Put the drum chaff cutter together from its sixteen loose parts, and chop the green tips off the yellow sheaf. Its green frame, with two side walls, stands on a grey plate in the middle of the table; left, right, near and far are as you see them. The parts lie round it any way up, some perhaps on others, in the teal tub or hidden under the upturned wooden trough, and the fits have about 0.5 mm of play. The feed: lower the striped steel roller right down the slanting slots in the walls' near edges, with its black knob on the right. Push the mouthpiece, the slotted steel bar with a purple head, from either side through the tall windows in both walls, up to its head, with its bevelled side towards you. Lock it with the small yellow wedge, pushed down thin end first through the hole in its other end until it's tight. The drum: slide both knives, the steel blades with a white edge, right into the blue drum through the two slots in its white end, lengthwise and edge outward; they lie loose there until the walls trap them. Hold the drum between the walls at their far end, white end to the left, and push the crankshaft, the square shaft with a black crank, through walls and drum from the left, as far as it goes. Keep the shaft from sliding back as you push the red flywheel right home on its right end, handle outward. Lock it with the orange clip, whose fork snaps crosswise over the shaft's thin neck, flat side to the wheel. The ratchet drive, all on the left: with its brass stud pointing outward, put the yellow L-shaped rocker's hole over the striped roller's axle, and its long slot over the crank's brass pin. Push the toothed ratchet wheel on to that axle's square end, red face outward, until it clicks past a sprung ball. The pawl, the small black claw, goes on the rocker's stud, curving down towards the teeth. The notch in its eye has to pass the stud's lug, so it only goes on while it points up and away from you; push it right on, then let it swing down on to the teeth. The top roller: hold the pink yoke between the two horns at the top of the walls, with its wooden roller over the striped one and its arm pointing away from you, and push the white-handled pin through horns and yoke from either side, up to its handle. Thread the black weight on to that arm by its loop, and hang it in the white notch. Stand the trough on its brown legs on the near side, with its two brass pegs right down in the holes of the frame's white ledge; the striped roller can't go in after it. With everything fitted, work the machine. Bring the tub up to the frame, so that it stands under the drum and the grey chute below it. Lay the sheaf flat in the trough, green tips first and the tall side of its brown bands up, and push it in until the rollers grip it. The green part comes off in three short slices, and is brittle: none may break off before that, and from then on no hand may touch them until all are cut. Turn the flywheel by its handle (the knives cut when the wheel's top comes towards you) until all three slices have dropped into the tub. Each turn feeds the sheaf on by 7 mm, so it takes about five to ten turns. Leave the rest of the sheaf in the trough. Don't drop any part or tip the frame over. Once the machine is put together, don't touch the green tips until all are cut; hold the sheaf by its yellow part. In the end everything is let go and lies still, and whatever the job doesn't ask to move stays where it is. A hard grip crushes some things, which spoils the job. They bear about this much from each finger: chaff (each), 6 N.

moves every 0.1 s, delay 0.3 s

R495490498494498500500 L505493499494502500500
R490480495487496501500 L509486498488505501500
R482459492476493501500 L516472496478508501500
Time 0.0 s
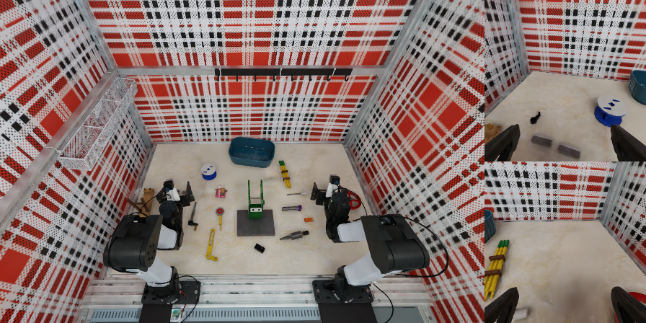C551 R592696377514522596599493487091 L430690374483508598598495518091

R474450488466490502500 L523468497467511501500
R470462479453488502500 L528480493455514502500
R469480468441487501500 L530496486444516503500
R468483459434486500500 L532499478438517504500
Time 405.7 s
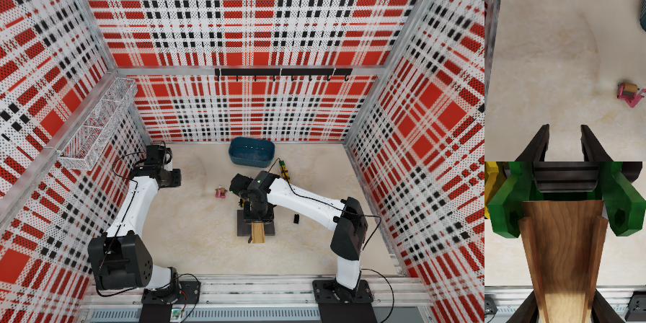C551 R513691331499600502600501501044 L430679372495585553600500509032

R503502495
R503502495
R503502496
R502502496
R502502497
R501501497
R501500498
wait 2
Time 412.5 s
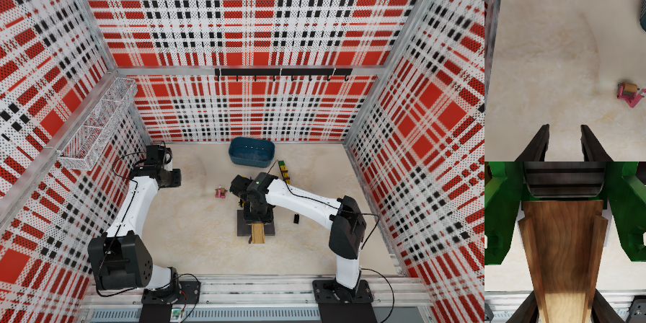C551 R514696332500600501600500502044 L430679372495585553600500509032

R500497500
R500497500
R500497500
R500497500
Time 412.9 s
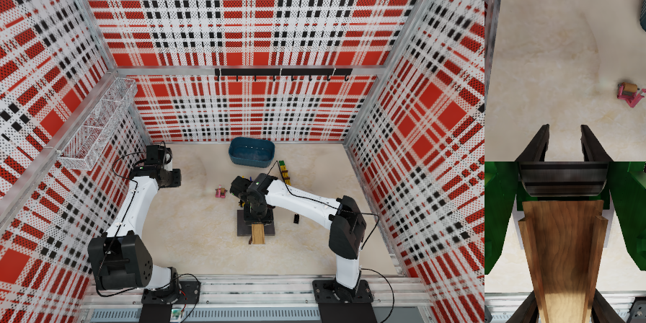C551 R514696332500600501600500502044 L430679372495585553600500509032

R500497500
R500497500
R500498500
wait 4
R500502501
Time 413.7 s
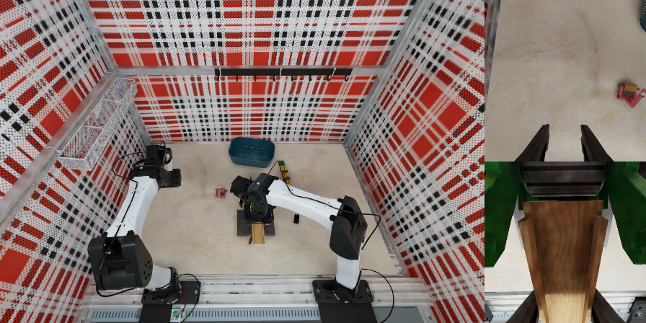C551 R514696332500600502600500502044 L430679372495585553600500509032

R501504501
R501506501
R500508500
R500507500
R500505500
R500503500
R500502500
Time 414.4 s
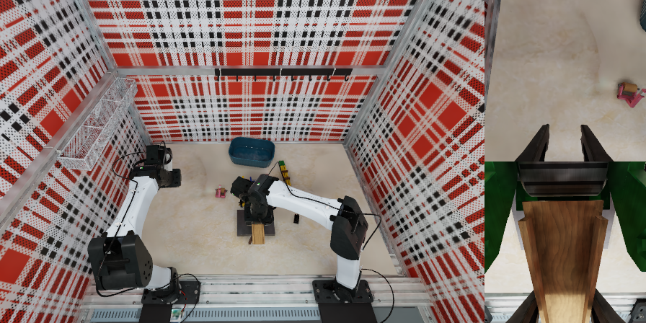C551 R514697332499600502600501502044 L430679372495585553600500509032

R501502500
R501502500
R500502500
R500502500
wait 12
R500501500499500500520 L512508497505501500500
R500501500499500500520 L523516493510503500500
R500501500499500500515 L542529487519506499500
L555533490528507499500
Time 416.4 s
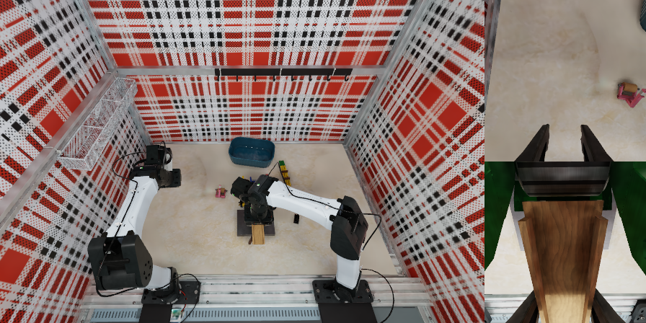C551 R514697332499600502600501502055 L431681370496584553600500508032

R500494498 L561533494536507498505
R499486497 L561528501541505496505
R508472502500500500500 L560520506544503494500
R516460507502500501500 L560514508547502492500
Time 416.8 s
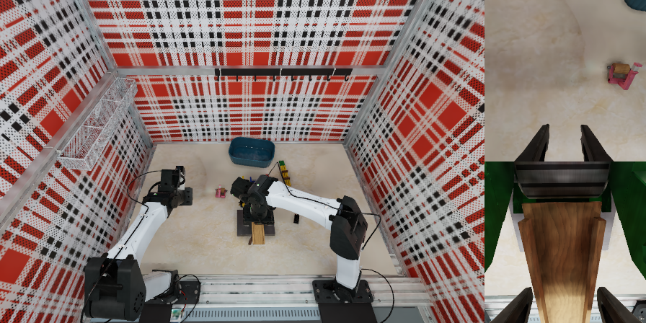C551 R514698332500600502600500502063 L446698359502578563600501496033

R539460517506501500500 L551503523544499491500
R559461525510501500500 L545499533541498489500
R573463530514501500500 L534492539534497489500
R576468531516499500500 L524486542529497489500
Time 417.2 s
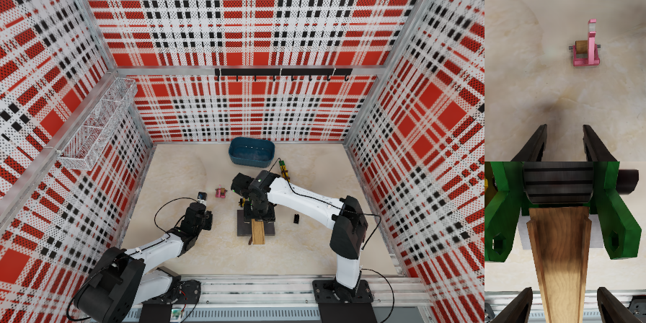C551 R517692335500600503600500500063 L463715354509560579599505485036

R573475532517498499500 L516476534524497489500
R569480535517496500500 L512464528521498490500
R566483538518496500500 L509464520517498491500
R566483540519495500500 L505477512510498495500
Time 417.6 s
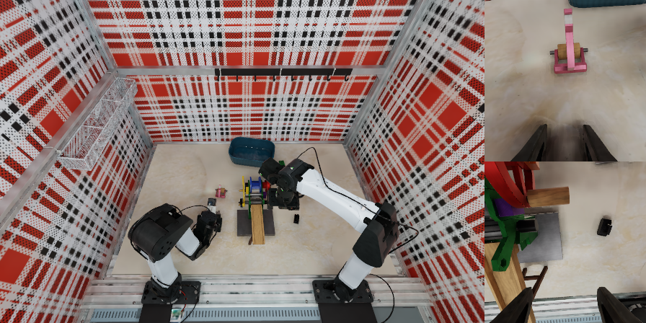C551 R542683345502599516600499494063 L469723361510548587599505486036

R564484540520494500500 L503486508506499497500
R563484541521494500500 L502490507505499498500
R562486542521493500500 L502491506504499498500
R560488544522493501500 L501495503
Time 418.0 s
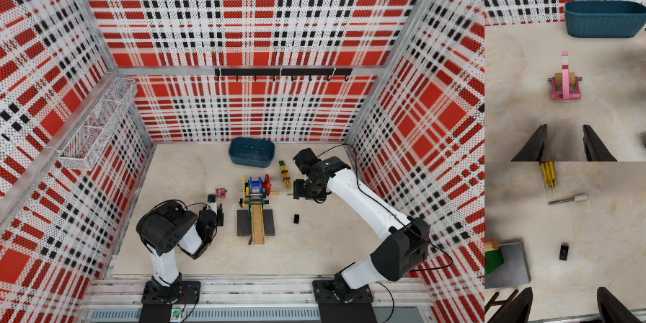C551 R566681355504596529599499490063 L471716365512537592599500487036

R547490540520492501500
R534491535518491501500 L500502499
R512488526515490502500 L500503499
R499488519512491502500 L501503499
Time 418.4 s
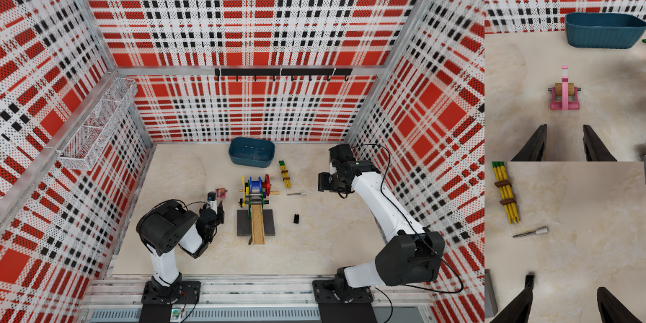C551 R593681366508590543599498485063 L471713366511533594599499488036

R492489513508492502500 L501503499
R492490509507494502500 L500503499
R493490507506496502500 L500503499
R494491507506497503500 L500503499
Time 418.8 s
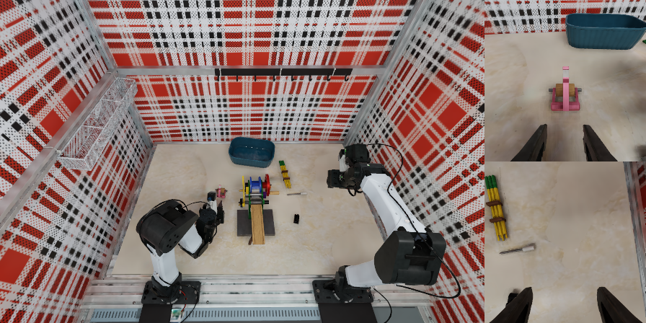C551 R595681370506587549600498490063 L471713366511533594599499488036

R495492505505497502500 L500503499
R496493503504498502500
R498494501
R500496500
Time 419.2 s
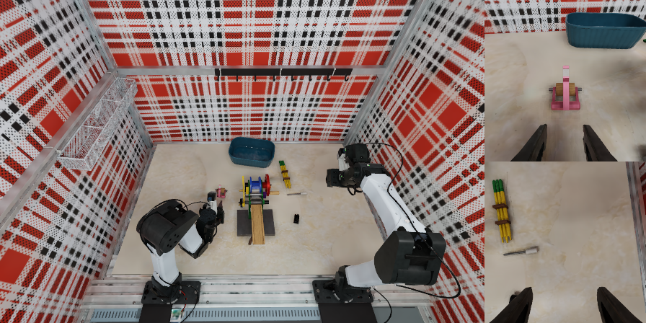C551 R594680372503586552600500494063 L471713366511533594599499488036

hold
hold
hold
hold
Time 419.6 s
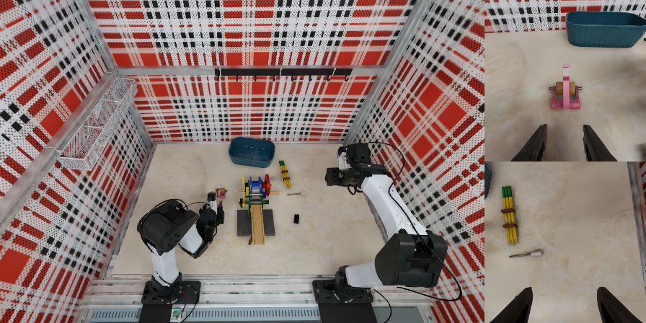C551 R594678372502584554600501495063 L471713366511533594599499488036

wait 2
L502503508
L503505515
L505505518
L504503517
L503502514
L503502513
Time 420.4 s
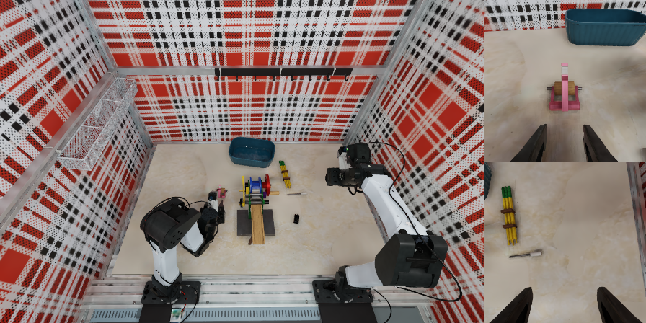C551 R594678372502584554600501494063 L472715369511534593599499489036

L502501512
L502500509
L502500508
L502500509
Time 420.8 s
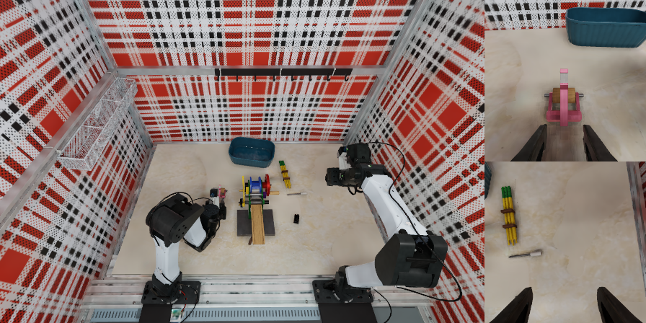C551 R594678372502584554600501494063 L473717373511534593599499489036

L502501511
L501501508
L501500505
L501499503
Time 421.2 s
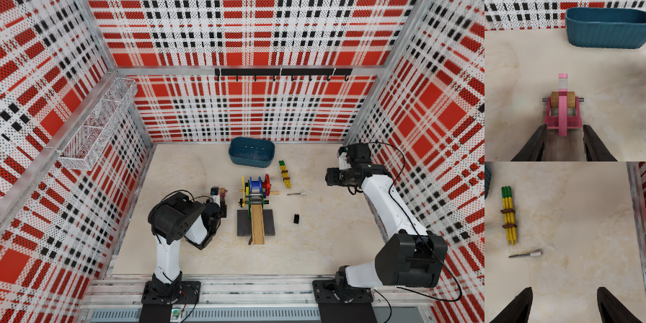C551 R594678372502584554600501494063 L473717375511534593599499489036

L501498502
L500498503
L500498503
L500498502
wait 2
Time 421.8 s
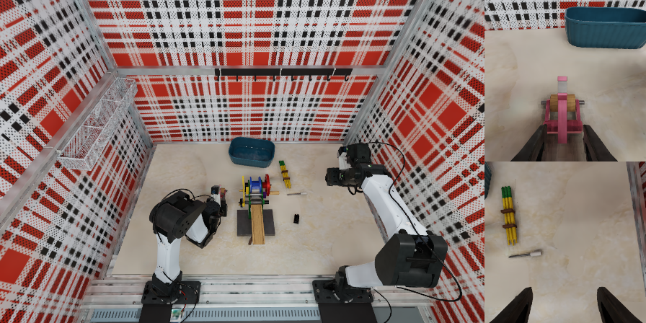C551 R594678372502584554600501494063 L474718376511534593599499489036

hold
L500499500501500500464
L500499500501500500464
L500499500501500500483
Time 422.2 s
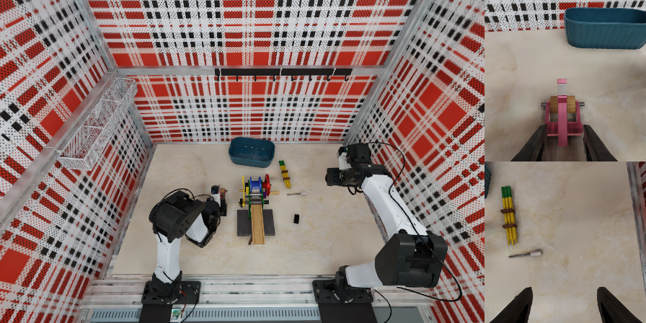C551 R594678372502584554600501494063 L474717377512534593599499488027

L500499500501500500493
L500499500501500500493
L500499500501500500493
hold
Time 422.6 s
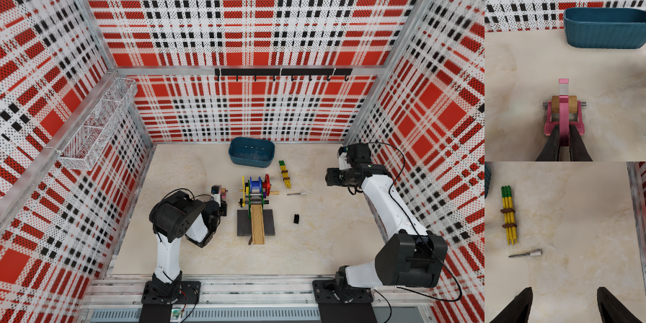C551 R594678372502584554600501494063 L474717377512534593599500488008

hold
hold
hold
R499504502500493500500 L500491500
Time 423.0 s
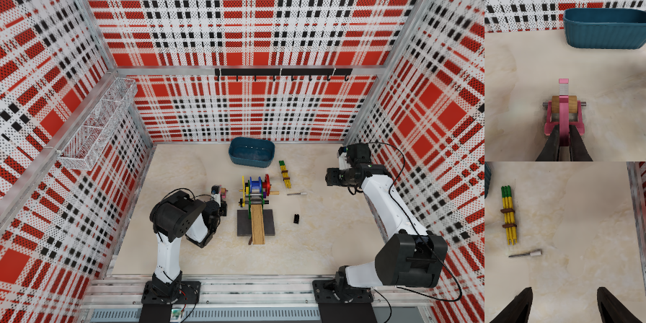C551 R594678372502584554600501494063 L474717377512533594599500488008

R498509503501487500500 L501483499
R496517507502474501495 L502466498499500499492
R492521511504463502495 L503451498
R489523516506455503493 L506442495495500499492
R486522518508450504495 L509444492491500499492
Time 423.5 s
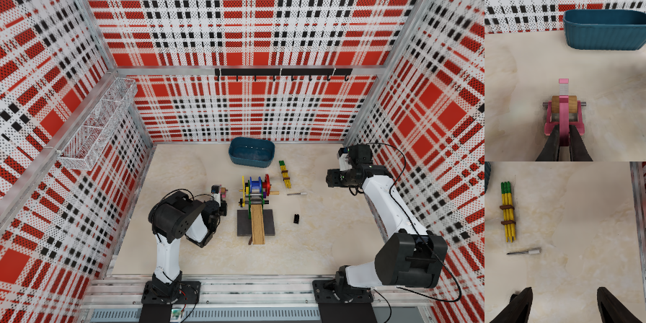C551 R595681371498585552600501502061 L474714377512533594599499487008

R483521517510448505493 L513449489486501500492
R482519515510447506500 L513455485482501501492
R482514516512446506494 L513462482478500502492
R483511516513446506500 L514465478476500502492
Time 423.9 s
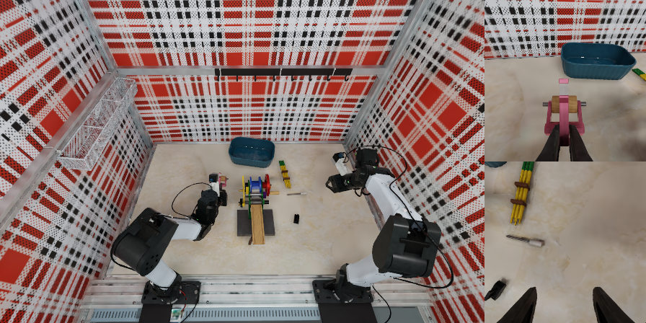C551 R595692373475585546592506540052 L477688378515528595599495486008

R483512512512447507495 L515465475475499502492
R483515506510447508500 L515464472475499502492
R481517502508448508500 L516463469474498502492
R480517499506448509500 L518464468473497503492
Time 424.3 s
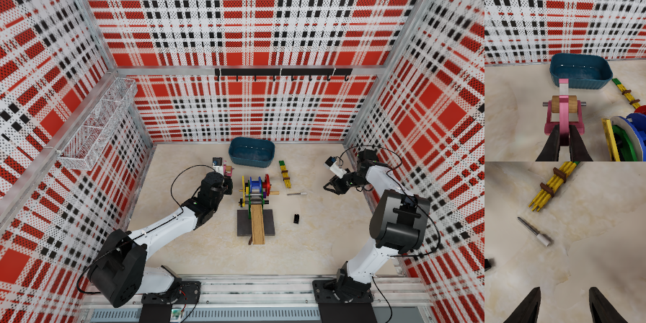C551 R594701380450581531557504582045 L486667375519542589598490484008

R474521494504457508500 L523474465470495505492
R467524491502466508500 L525483461467494508492
R463521486500478508500 L527502455465492511493
R464516491499487507500 L527516451464490514493
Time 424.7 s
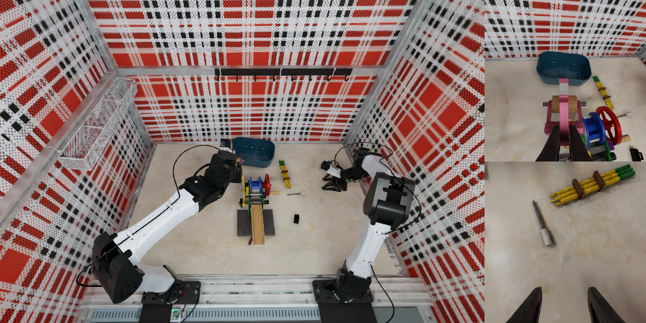C551 R592710384438578511516499599044 L498648371522556580598484485008

R475508494499494506500 L518542452468489516493
R484504495498497506500 L509560455472488518493
R489501496498499505500 L494568463479489517493
R490500496498499505500 L492561474486490513493
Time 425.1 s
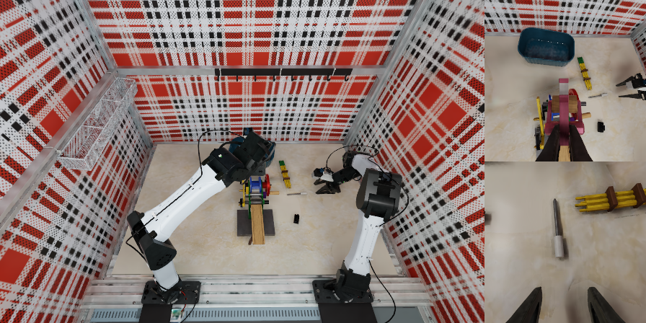C551 R585715382436577503502498600044 L515646363519574564598484490008

R490500495497499505500 L490548484493492508493
R490499495497499505500 L492536491498494505493
R491500495497499505500 L494521496501495502493
R492501495497499504500 L495510497503496500493
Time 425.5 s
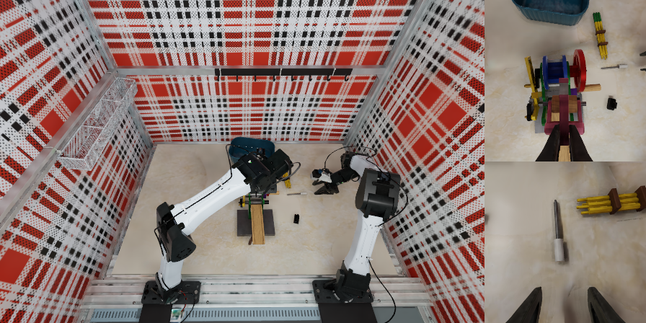C551 R585716383436577504502497600044 L516669354502587549600498498008

R494501495497499503500 L494498498503497499493
R497500497 L493493496503498500493
R499499498 L491488495503498500493
L489489494502498501493
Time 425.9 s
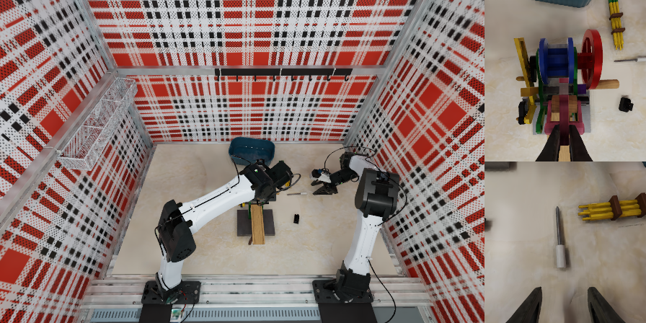C551 R583716382433574502501499600044 L517678354500588548600499500008

L488489493501498502492
R501499502 L488489493501498502492
R501499502 L489491493501498503492
R501499502 L491494494
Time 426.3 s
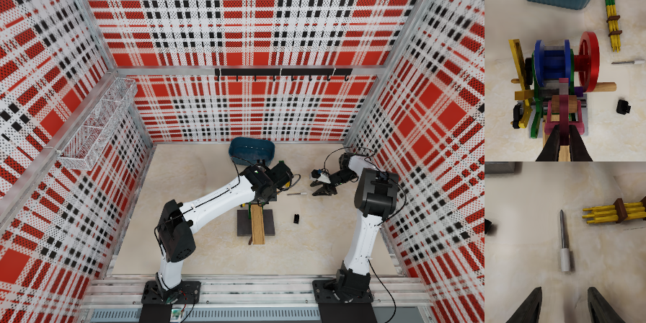C551 R582716381432573501501500600044 L517678355502587549600497501008

R501500502 L494499496
R501499502 L496502499
R501500502
hold
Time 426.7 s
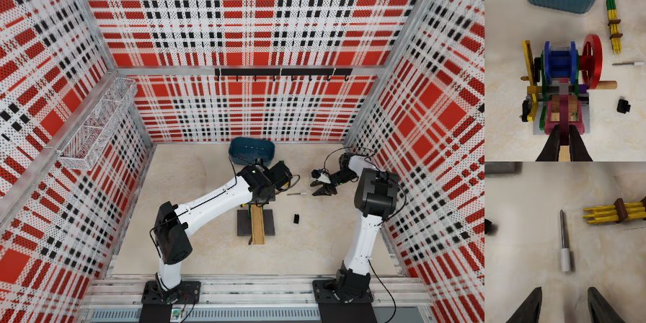C551 R582715381432573501501500600044 L514675353499587550600499502008

hold
L501501501
hold
hold
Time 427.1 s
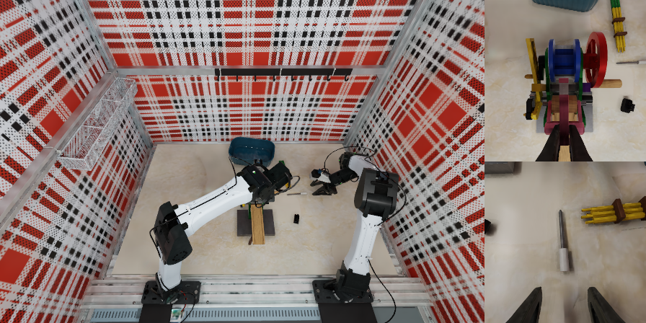C551 R582715381432573501501500600044 L514675353499587550600500502008

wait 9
R495505500500499499500
R490509500501498499500
R487511499500497499500
R487513497499497499500
R489514496
R492514495
R493513495497499500500
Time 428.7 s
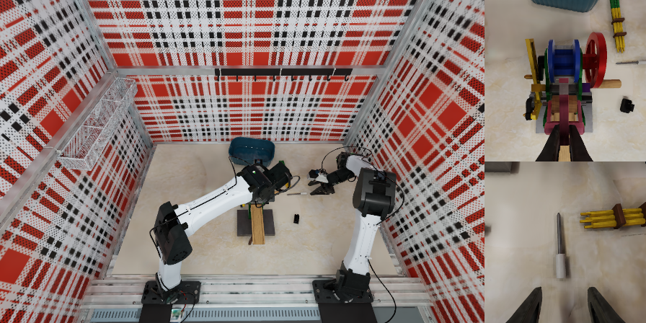C551 R579717382432574501497497600044 L514675353499587550600500502008

R495509495
R495509495
R494508496
R494508496
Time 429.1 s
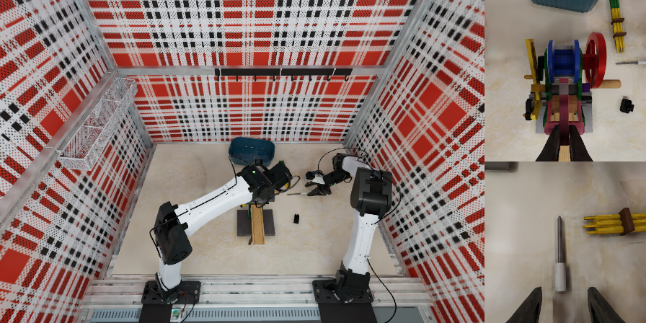C551 R577720382432574499496498600044 L514675353499587550600500502008

R495508495
R497506495
R498505495
R498504495
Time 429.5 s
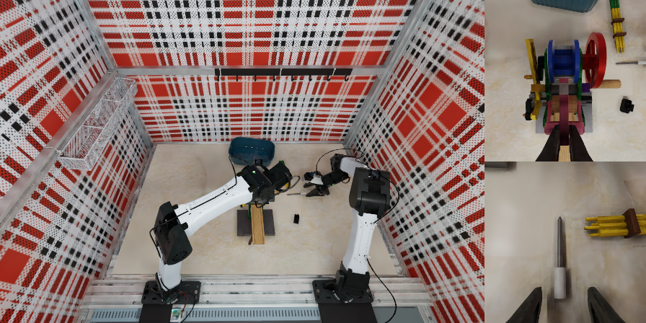C551 R575721382432574499495497600044 L514675353499587550600500502008

R498505494
R498504494
R498504495
R499502497
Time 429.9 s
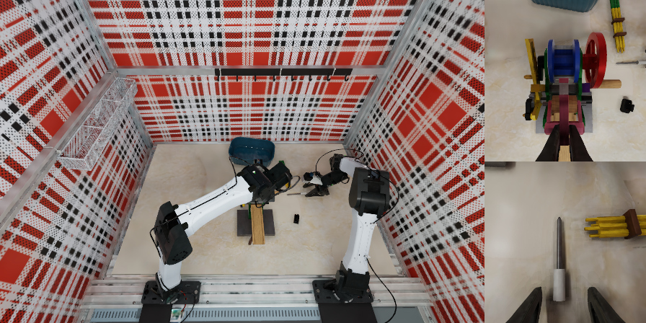C551 R575721382432574499495497600044 L514675353499587550600500502008

hold
hold
hold
hold
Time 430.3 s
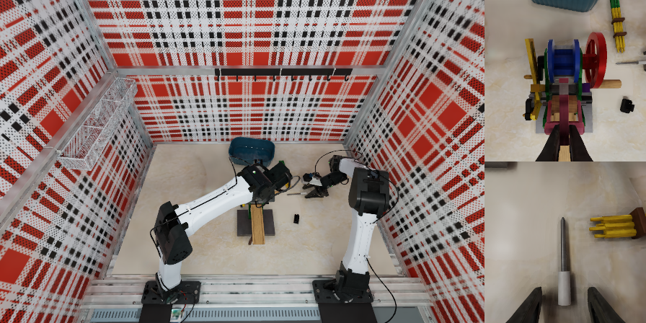C551 R575722381432574498496499600044 L514675353499587550600500502008

R501502500
R501504500
R500504500
R500503500
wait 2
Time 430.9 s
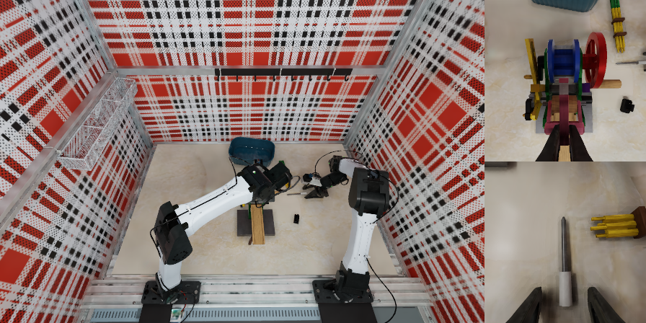C551 R575723381432574498496499600044 L514675353499587550600500502008

hold
R501501500500500499462
R500501500500500500462
R500501500500500500481
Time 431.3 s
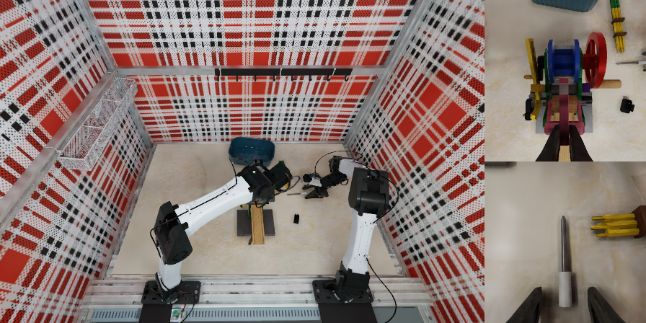C551 R575723381432574498496499600044 L514675353499587550600500502008

R500501500500500500495
R500501500500500500495
R500501500500500500495
hold
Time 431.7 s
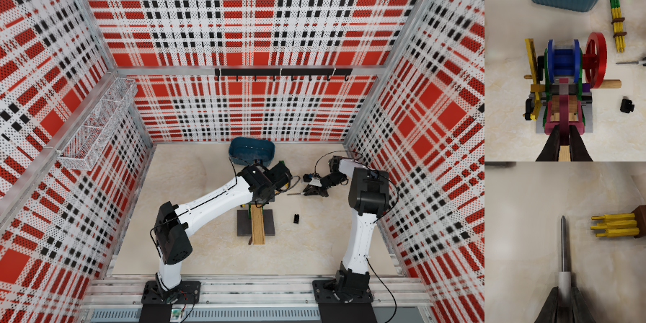C551 R575723381432574498496499600011 L514675353499587550600500502008

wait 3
R500493499
R500485499
R503469497503501500490
R505454494506501500490
R507440485517501501490
R507430477528500501490
R503432473536500502490
R498437479542500504490
R488446483545499505490
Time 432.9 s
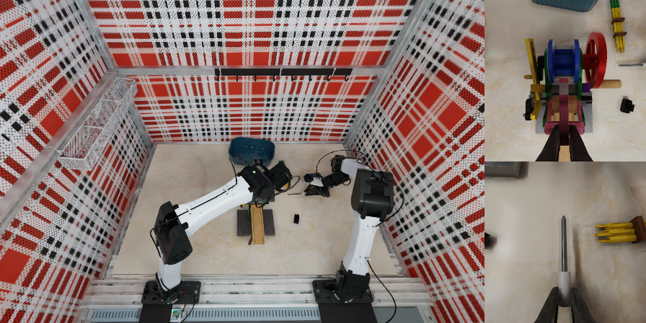C551 R575712372433574505497490599011 L514675353499587550600500502008

R481450484546498505490
R476452486547498505490
R473450487548498505490
R465453488547498505490
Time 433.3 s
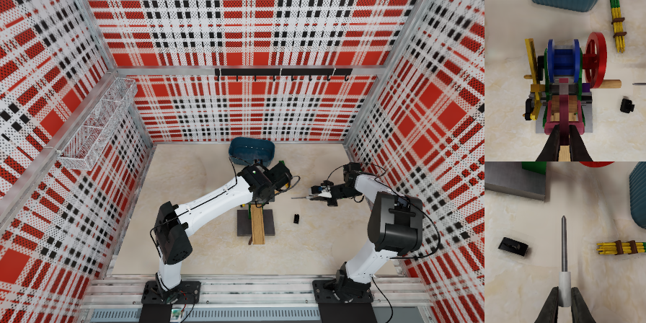C551 R572702361432568527497461592011 L514675353499587550600500502008

R460455487546498505490
R459460494539499505490
R464463503532502505490
R471465514523505504490
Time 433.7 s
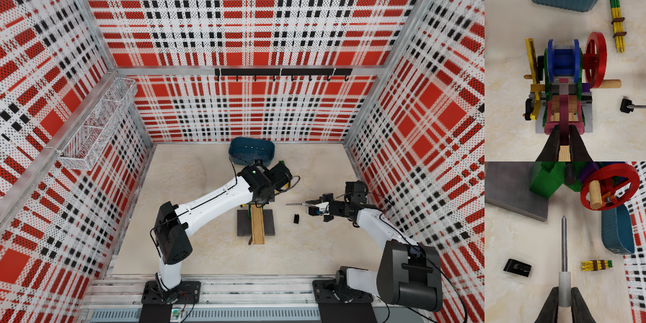C551 R561696350429552547496430571011 L514675353499587550600500502008

R476469517517506503490
R483470518514507503490
R488474516512507503490
R496478514510506503490
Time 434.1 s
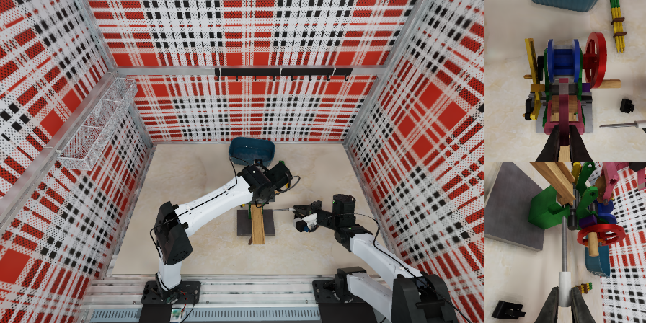C551 R549693346426542553495418558011 L514675353499587550600500502008

R500479512509505502490
R502479511509504502490
R501479509509503502490
R500479508509502503490
